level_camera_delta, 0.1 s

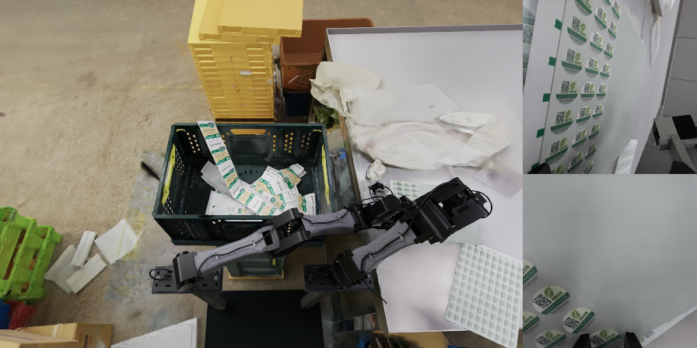R 537 988 310, 0 100 -1, 66 -1 -75, 24. L 487 957 377, 87 42 27, 40 -91 12, 80. Camera 1008, -1 88 48, 100 1 0

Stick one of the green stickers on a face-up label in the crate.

R498501500501500501495 L497511499499500503499
